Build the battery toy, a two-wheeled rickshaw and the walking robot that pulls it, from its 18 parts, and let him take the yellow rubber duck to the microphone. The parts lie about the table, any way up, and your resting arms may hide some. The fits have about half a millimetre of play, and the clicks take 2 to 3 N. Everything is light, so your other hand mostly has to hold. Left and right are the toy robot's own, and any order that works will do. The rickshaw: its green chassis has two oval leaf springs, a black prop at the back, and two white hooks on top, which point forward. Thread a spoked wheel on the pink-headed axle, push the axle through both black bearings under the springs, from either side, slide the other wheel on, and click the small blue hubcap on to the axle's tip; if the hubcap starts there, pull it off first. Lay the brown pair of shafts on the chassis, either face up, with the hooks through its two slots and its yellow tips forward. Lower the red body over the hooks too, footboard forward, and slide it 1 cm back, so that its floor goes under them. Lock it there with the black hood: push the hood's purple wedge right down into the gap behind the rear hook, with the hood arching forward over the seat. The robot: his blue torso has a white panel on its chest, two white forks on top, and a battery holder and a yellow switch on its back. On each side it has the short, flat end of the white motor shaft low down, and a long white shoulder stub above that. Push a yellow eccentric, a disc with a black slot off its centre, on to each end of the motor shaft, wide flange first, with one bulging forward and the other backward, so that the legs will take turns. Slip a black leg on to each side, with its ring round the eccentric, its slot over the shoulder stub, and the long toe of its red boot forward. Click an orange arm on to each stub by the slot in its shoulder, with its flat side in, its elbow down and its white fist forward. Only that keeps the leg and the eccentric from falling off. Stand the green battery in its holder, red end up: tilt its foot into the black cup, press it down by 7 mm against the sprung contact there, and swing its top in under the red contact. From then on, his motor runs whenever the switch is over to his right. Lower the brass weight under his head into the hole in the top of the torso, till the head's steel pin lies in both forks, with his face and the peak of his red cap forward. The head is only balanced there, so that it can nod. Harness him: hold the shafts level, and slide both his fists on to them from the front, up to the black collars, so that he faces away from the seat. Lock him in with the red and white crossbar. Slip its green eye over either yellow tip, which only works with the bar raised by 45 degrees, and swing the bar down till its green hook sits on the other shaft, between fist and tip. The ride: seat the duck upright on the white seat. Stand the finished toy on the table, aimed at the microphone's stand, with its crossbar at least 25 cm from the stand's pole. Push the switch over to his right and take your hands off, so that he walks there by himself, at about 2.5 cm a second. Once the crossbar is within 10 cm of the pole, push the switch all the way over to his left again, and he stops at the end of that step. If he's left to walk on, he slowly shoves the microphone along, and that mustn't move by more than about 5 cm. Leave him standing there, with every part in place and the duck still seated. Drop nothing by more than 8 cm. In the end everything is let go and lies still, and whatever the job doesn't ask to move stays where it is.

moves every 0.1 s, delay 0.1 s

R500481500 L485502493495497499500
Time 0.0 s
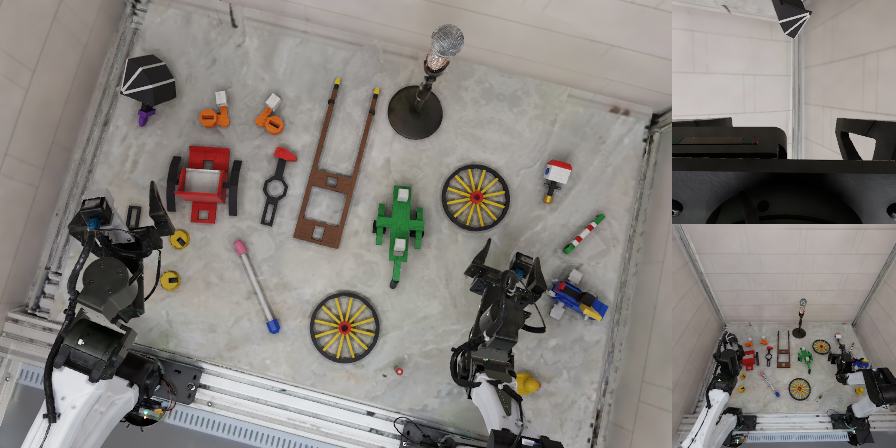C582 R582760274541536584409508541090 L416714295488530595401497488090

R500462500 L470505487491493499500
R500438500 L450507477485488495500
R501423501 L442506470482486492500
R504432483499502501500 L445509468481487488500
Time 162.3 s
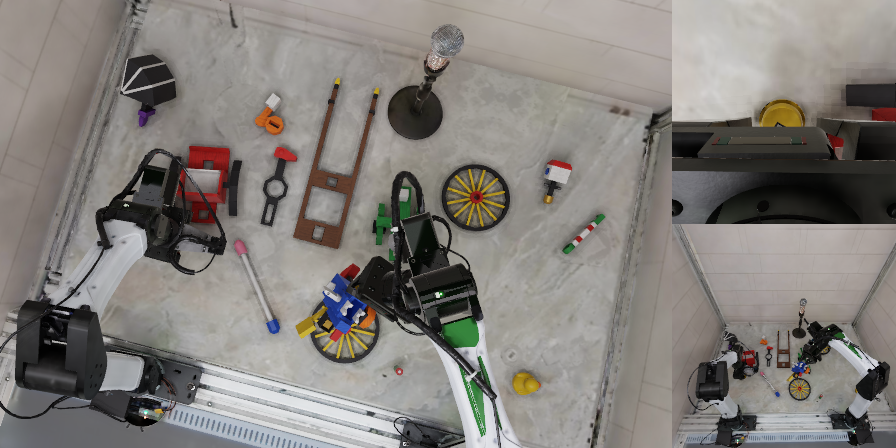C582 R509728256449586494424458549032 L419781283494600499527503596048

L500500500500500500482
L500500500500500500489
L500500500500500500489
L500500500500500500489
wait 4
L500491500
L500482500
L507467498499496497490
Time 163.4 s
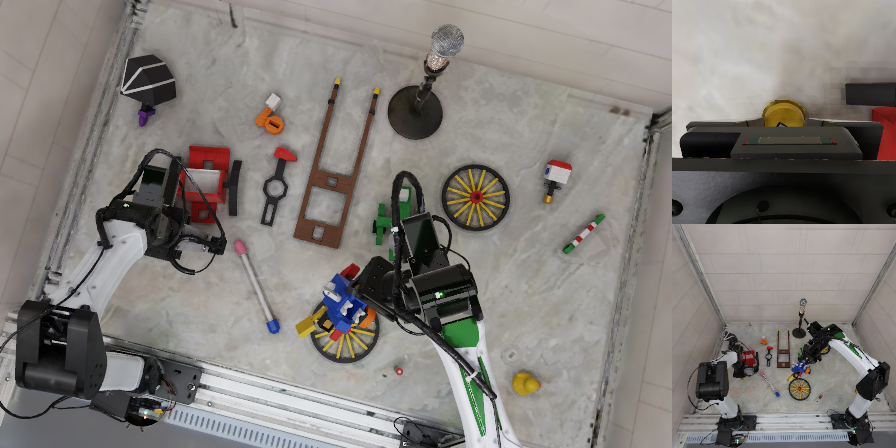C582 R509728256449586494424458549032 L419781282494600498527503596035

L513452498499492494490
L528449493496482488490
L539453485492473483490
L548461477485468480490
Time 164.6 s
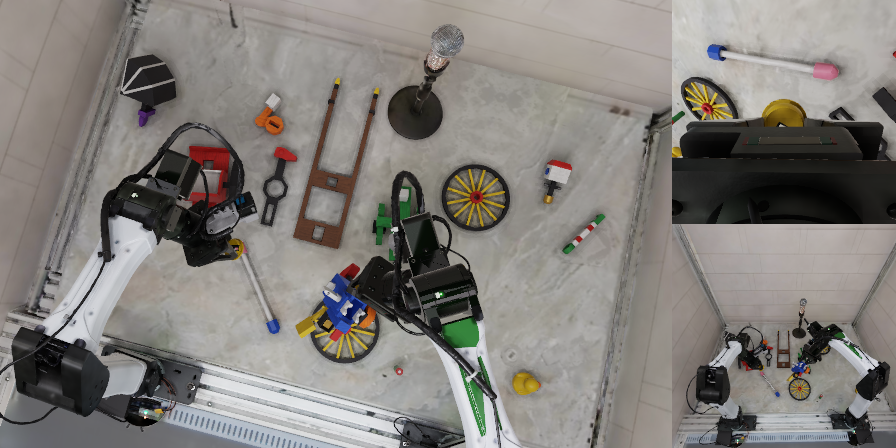C582 R509728256449586494424458549032 L453752274544586474465543583035

L551463481460471490490
L550463482459473491490
L549462482457475493490
L547463483458478495490
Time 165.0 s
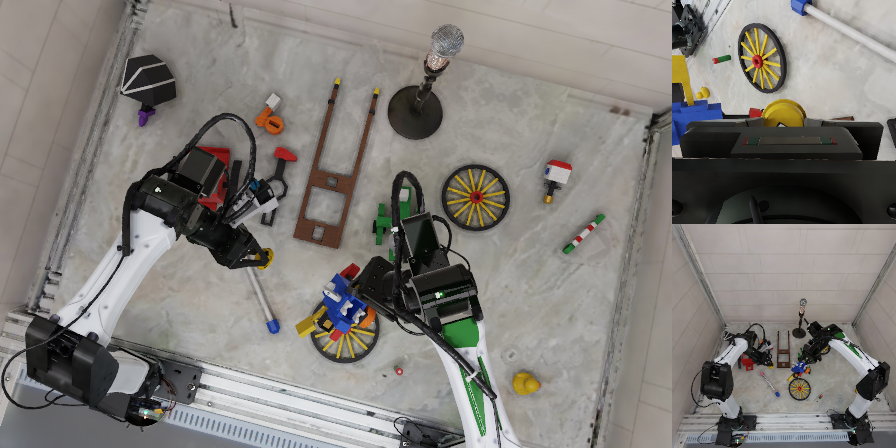C582 R509728256449586494424458549032 L468744270560569460452571552035

L545464485459480496490
L540470485465484497490
L536476487470487498490
L531486490481491498490
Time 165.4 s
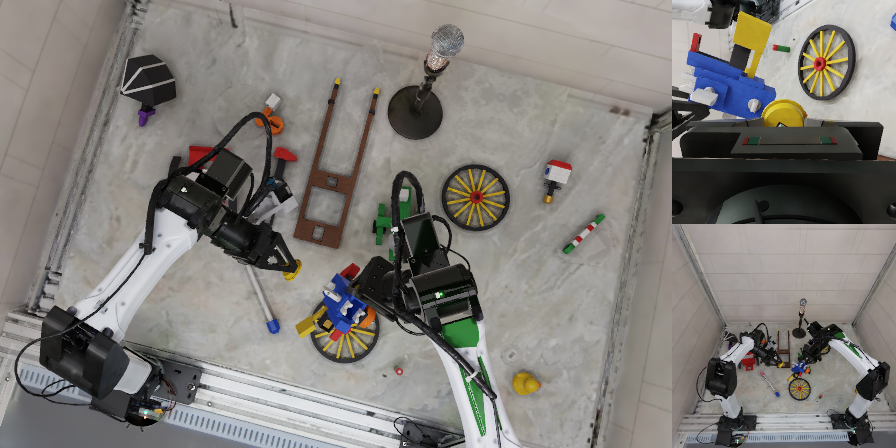C582 R509728256449586494424458549032 L480737265570551450448584514035

L526494492489495498490
L517498495494497498490
L510497498497498498490
L506495501498498497490
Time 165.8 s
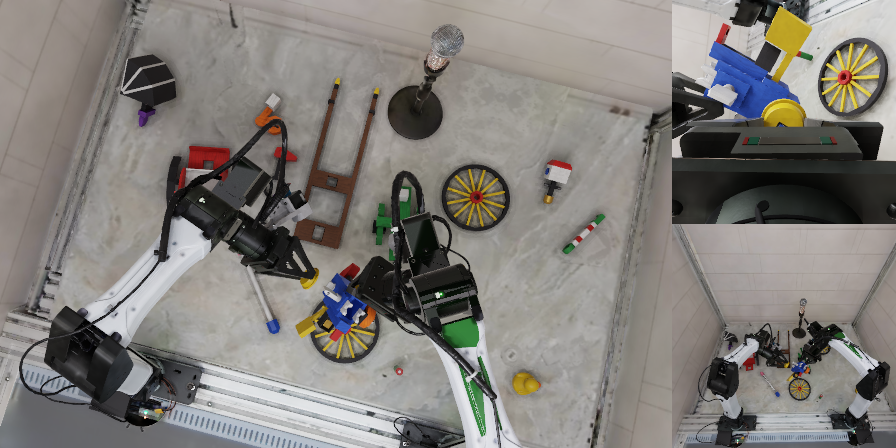C582 R509728256449586494424458549032 L487736262572545447447585501035

L504494501499499497490
L503495500
L502495499
L502495499
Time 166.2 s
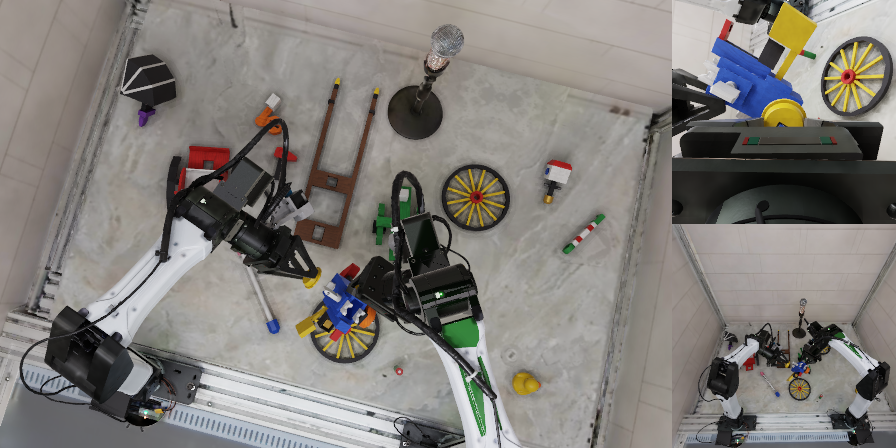C582 R509728256449586494424458549032 L488736262573544447448585500035

L502495499
L502495498
L502495498
L502495499
L502495499
L502495499
L502495499
L502495499
L502495499
L502496499
L501496499
L501497499
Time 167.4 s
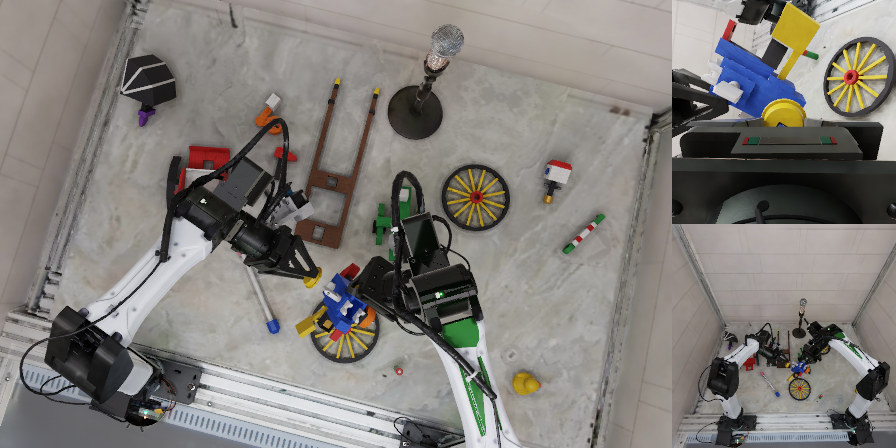C582 R509728256449586494424458549032 L488735262573543447449586499035

L500497499
L500498500
L500498500
L500498499
L500498499
L500498500
L502500497
L505502495
L504501495
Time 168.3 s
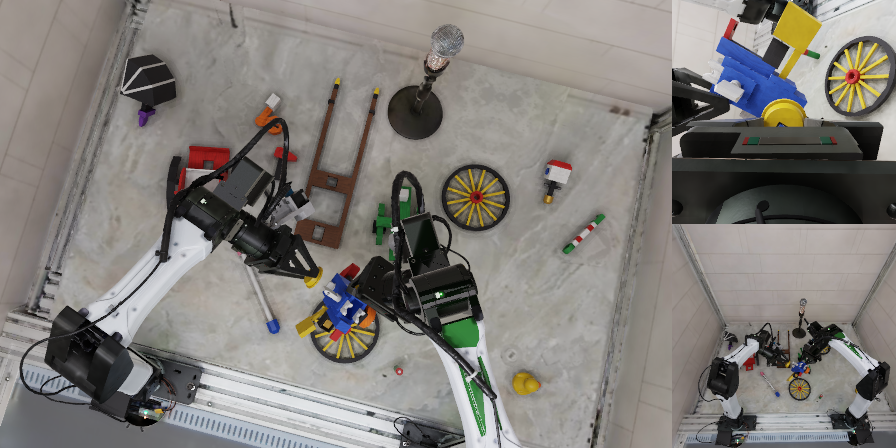C582 R509728256449586494424458549032 L488736262574543447449586499035

L505500495
L506498496501500499490
L505499495
L506498494500500498490
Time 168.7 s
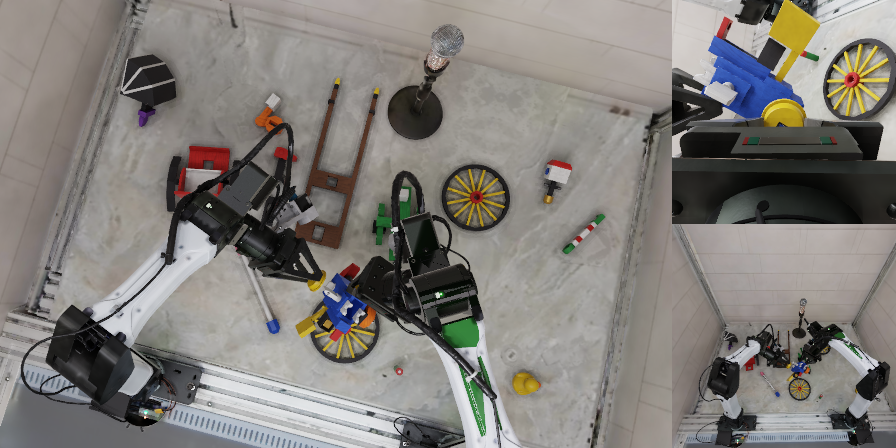C582 R509728256449586494424458549032 L490738261573542447448586497035

L506499494
L506497495
L504495497
L503492498503500498490
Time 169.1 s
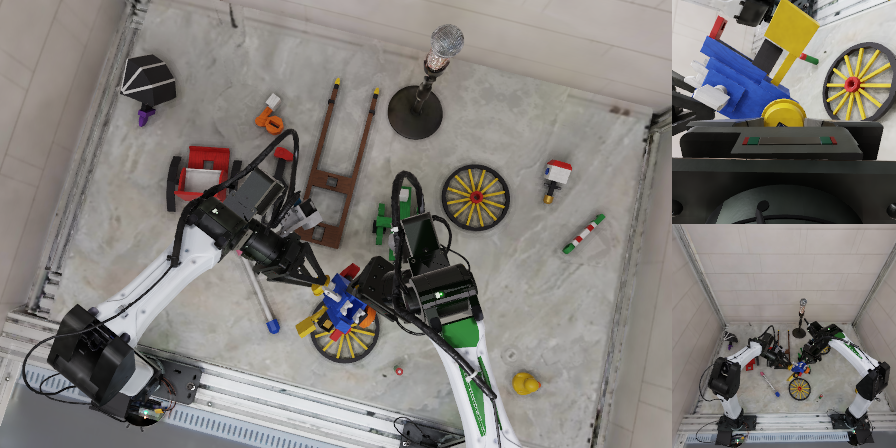C582 R509728256449586494424458549032 L491740259573542446448585496035

L501492499503500498490
L500492498502500498490
L500492498502500498490
L500492498502501498490
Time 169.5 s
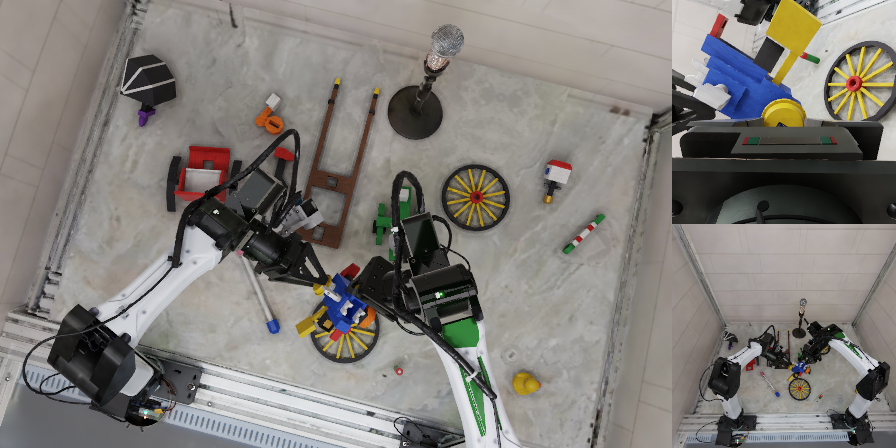C582 R509728256449586494424458549032 L492740259573541446448586496035

L500492498503501498490
L500492498503501498490
L500492498503501498490
L500492498503501498490
L500492498503501498490
L500492498503501498490
L500494499
L500497500
hold
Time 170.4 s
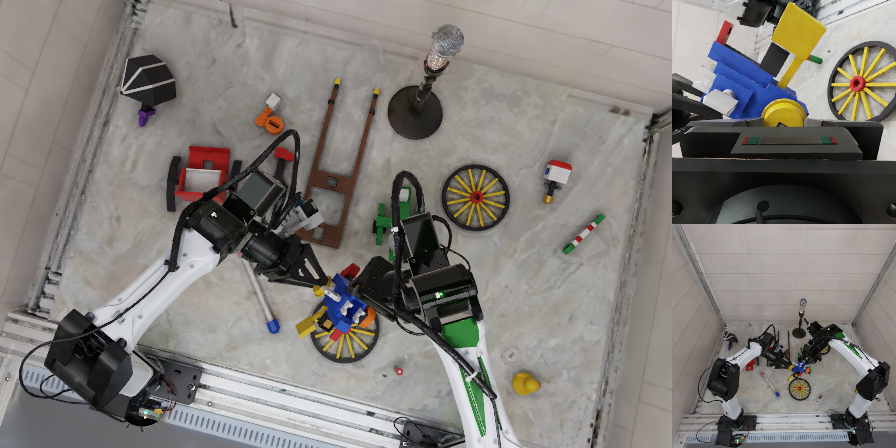C582 R509728256449586494424458549032 L492738259574541446450586498035

hold
hold
L501500500
L503501499
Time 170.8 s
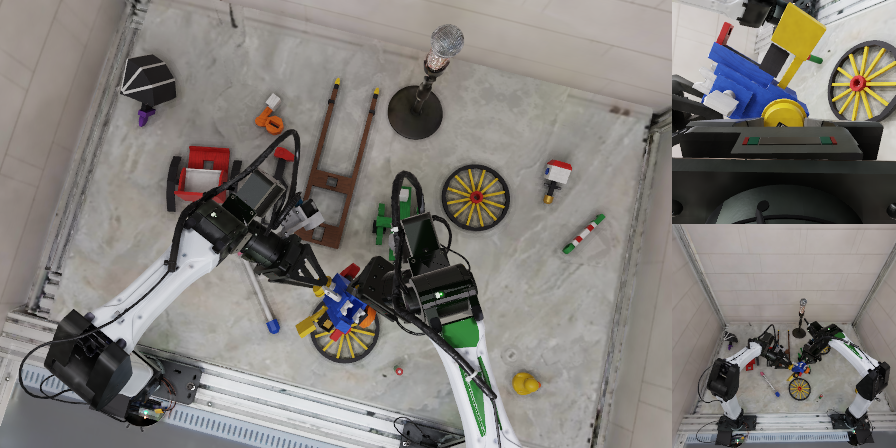C582 R509728256449586494424458549032 L492738259573541446450587498035

L504502498
L506503498
L507504498
L508506497
L507506496
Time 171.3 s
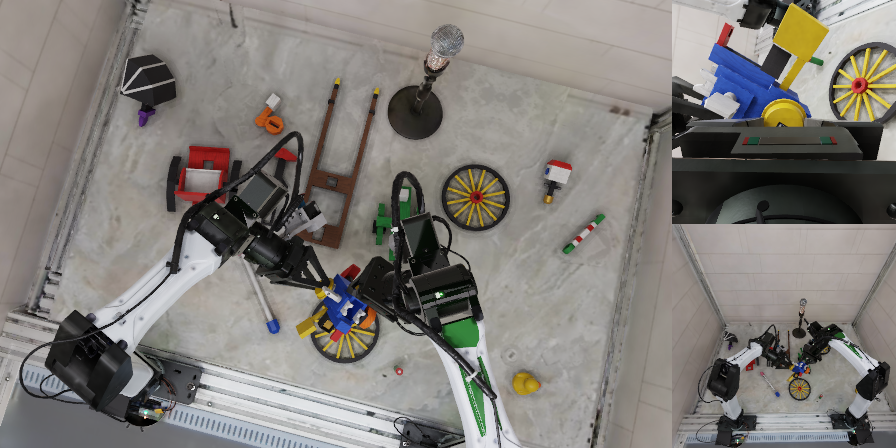C582 R509728256449586493424458549032 L493738258573541446450587498035

L506505498
R499500502 L504503499
R499499502 L502502500
R499499502 L502502500
